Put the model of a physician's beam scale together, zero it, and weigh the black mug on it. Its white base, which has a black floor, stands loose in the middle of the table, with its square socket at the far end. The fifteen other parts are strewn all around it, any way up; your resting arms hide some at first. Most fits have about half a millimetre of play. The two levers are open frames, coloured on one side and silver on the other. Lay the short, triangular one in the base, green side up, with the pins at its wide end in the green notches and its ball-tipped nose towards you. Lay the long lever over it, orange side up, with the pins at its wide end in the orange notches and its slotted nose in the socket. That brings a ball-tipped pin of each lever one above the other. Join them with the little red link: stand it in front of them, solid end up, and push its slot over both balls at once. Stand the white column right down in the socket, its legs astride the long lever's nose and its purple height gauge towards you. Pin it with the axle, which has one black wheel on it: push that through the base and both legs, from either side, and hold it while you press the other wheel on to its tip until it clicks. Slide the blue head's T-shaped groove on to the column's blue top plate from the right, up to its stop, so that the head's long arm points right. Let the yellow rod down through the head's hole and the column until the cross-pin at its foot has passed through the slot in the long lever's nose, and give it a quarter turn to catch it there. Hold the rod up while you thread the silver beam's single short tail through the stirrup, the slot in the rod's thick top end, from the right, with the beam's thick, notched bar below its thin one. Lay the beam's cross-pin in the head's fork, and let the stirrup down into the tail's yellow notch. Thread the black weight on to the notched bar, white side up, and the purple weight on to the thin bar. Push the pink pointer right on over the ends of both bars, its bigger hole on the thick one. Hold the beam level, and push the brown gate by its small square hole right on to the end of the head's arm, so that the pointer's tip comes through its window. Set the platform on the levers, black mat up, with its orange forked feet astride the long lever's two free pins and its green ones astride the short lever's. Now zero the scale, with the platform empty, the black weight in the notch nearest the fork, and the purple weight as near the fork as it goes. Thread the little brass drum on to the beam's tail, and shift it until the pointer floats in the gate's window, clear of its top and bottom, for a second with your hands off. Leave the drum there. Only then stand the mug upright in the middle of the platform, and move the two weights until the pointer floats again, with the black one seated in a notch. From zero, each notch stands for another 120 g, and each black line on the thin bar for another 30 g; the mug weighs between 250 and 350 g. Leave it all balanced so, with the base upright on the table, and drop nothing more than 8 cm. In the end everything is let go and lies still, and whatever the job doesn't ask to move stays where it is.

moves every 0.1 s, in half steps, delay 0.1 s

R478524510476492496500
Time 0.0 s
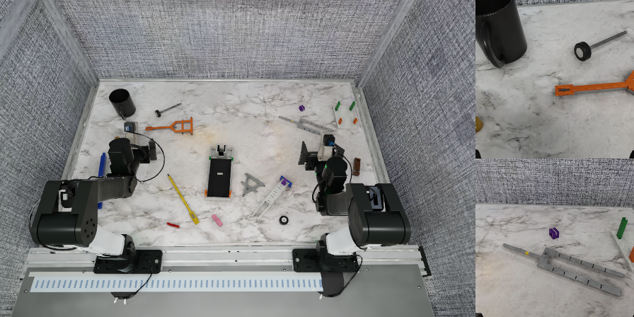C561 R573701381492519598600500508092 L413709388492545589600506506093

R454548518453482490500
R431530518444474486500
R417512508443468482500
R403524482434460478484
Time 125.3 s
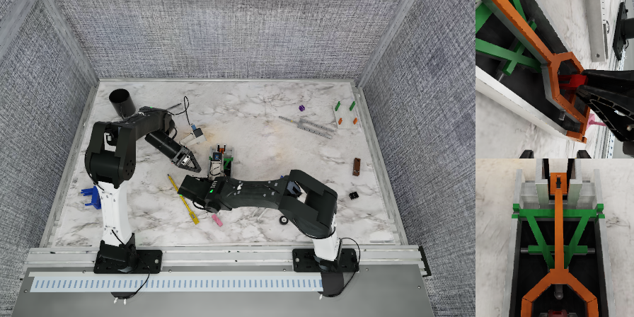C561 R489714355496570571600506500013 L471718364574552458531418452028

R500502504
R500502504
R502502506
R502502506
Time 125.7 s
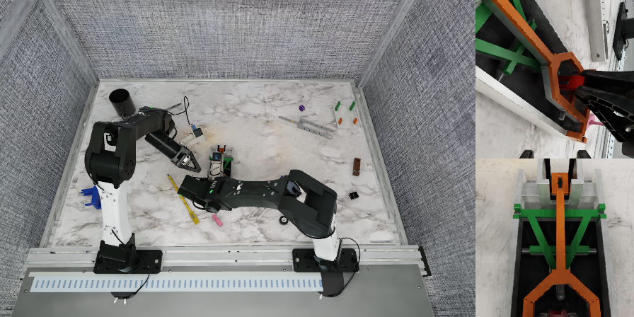C561 R488715355495570571600507500013 L471718364574552458531418452028

R502502506
R503502508
R504502507
R503502505
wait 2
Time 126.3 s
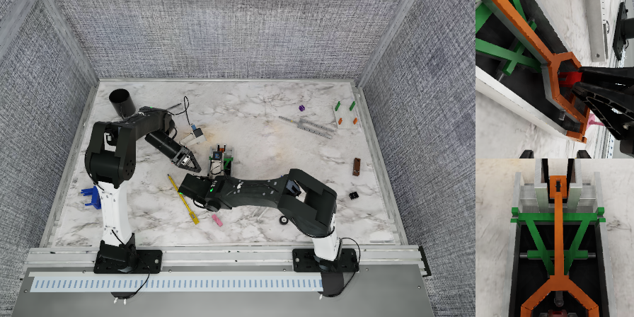C561 R489715356496570571600506500013 L471718364574552458531418452028

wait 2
R500502500
hold
R499502503
R499502503
R500502504
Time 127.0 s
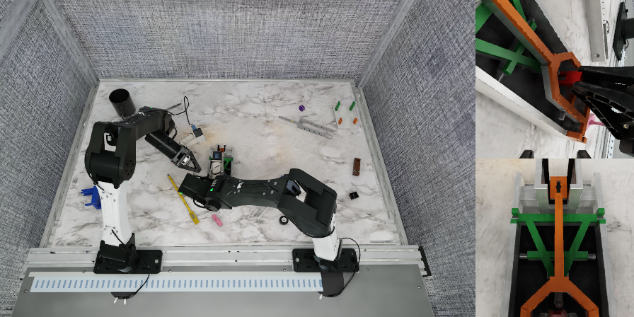C561 R489715356496570571600506500013 L471718364574552458531418452028

hold
R499502503
hold
R498504501
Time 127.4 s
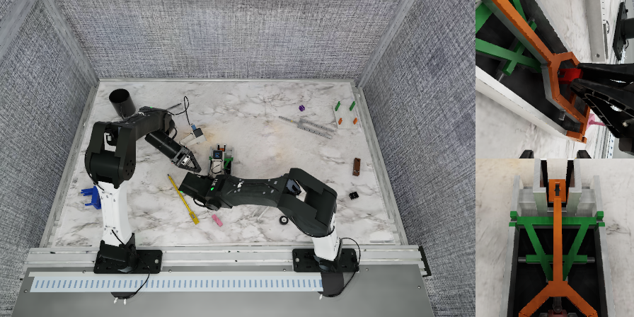C561 R489715357496570572600506500013 L471718364574552458531418452028

R498504501
R498504501
R499504503
hold
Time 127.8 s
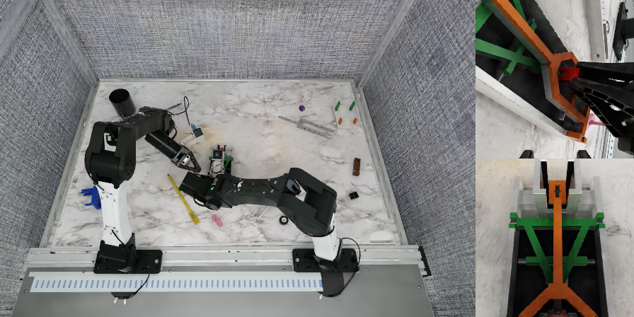C561 R489715358496570572600506500013 L471718364574552458531418452028

R499502503
hold
R499502503
R498502504
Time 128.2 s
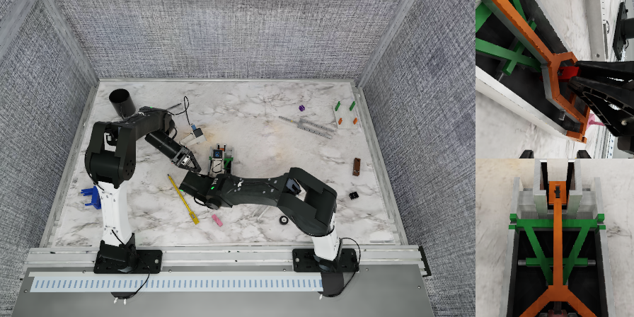C561 R489715358496570572600506500013 L471718364574552458531418452028

R499502506
R499502506
R499500506
R497500507
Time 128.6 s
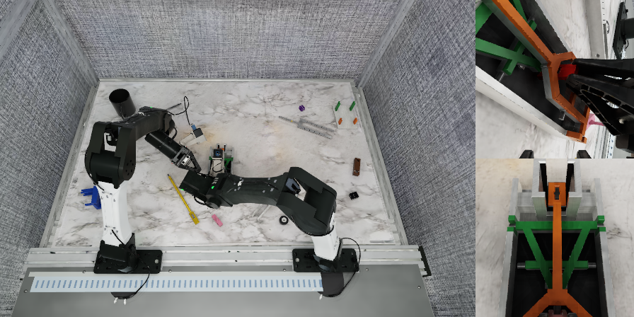C561 R489715359496570571600506500013 L471718364574552458531418452028

R497500507
R497500507
R497500507
R499500506
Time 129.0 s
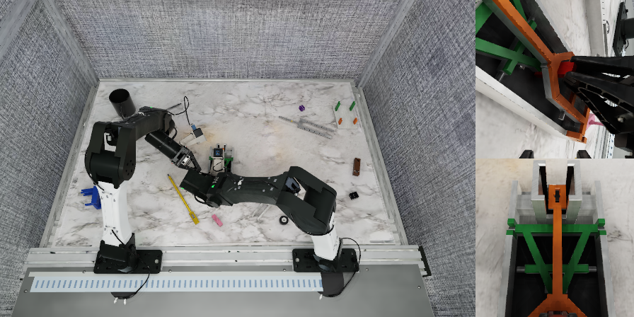C561 R489716359496570572600506500013 L471718364574552458531418452028

R498500504
R498500504
R498498504
R498498504
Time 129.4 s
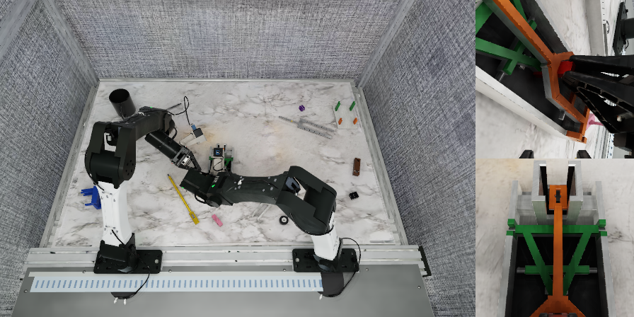C561 R489716360496570571600506500013 L471718364574552458531418452028

R498498504
R498498504
hold
hold
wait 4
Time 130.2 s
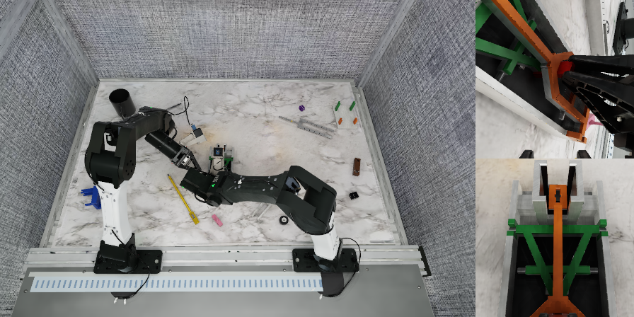C561 R489716360496570571600506501013 L471718364574552458531418452028

R499498503500502500526
R498498501500502500526
R500498500500502500520
R497502495
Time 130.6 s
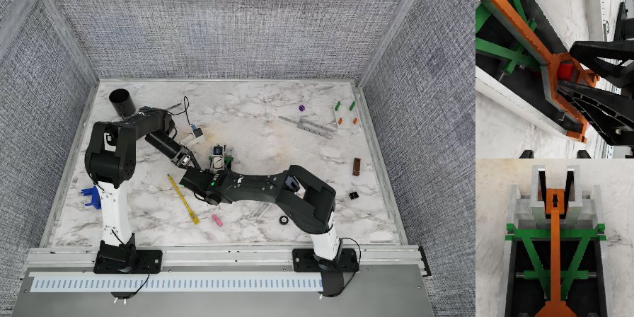C561 R490715361497570571600505499037 L471718364574552458531418452028

R497500492
R497500492
R498500494
R500500496
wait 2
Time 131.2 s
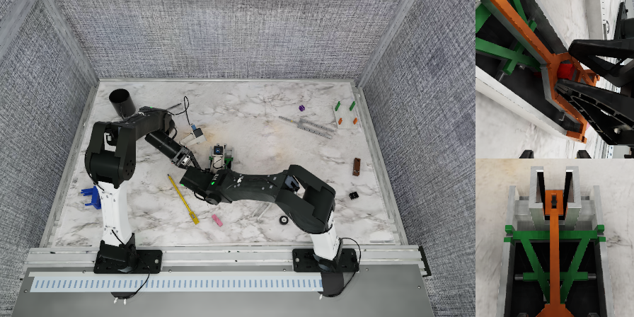C561 R490716361497570571600505499037 L471718364574552458531418452028

hold
hold
R504494488499500498500
R509486477497502495500
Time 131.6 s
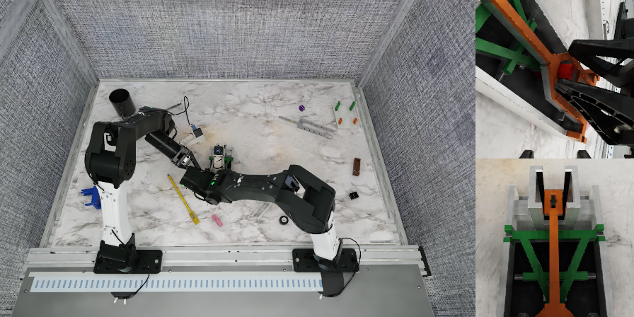C561 R490716361497570571600506499037 L471718364574552458531418452028

R509476459491502497500
R510466441484500498500
R544456446469510508500
R577446457456522517500
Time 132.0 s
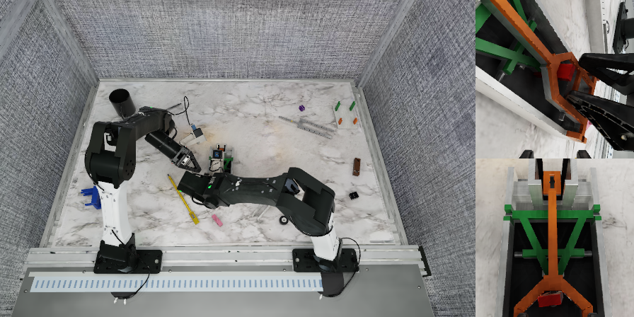C561 R490715355499574567600503498037 L471718364574552458531418452028

R611434473442534525500
R636438481434542526500
R644448476426542526500
R636456464422538527500
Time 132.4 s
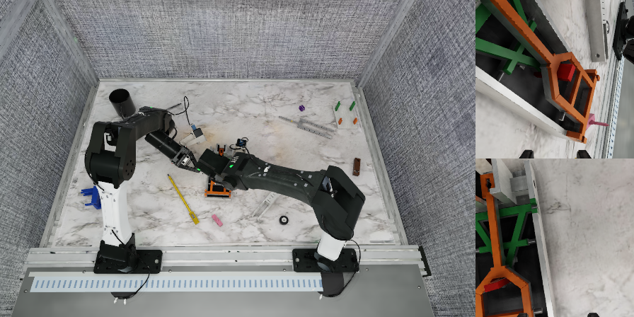C561 R506705355498588547597514478037 L471718364574552458531418452028

R628466465424534530500
R616466473429532534500
R611496476435530532511
R608524476440528532511
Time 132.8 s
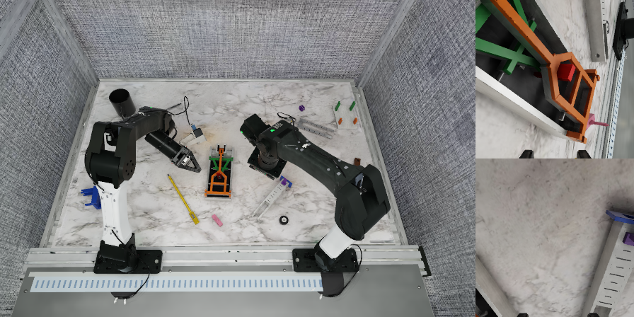C561 R530702356493599515584514447040 L471718364574552458531418452028

R584540472450520525506
R566552469455514519500
R529538472469502515500
R506518477483496511500
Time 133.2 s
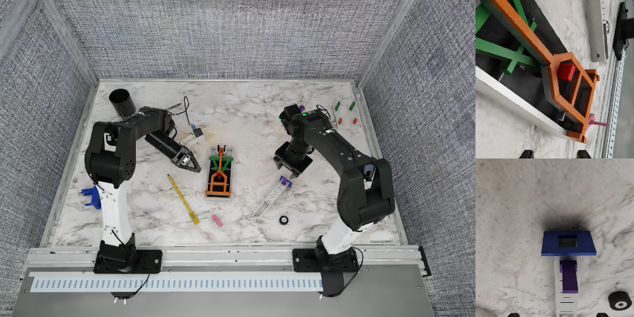C561 R547708356484599494571508430048 L471718364574552458531418452028

R497502481491492508500
R498500482494494506500
R501500483493494504500
R501500483495494503500
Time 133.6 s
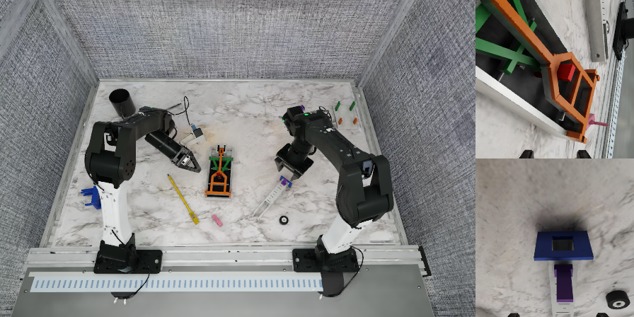C561 R547709356481598491572508431048 L471718364574552458531418452028

R502500484494496502500
R502500489
R501498494
hold
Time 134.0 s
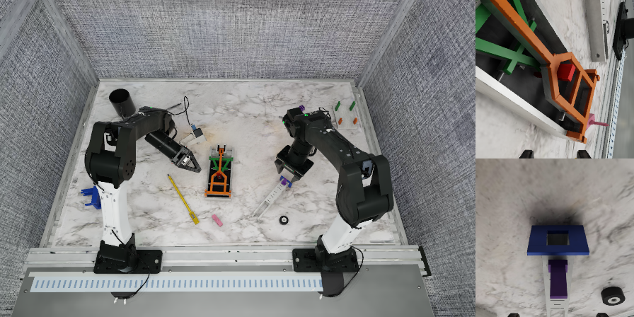C561 R547710354480597488573507432048 L471718364574552458531418452028

hold
hold
hold
R493526500503500501500
R487548499506502501500
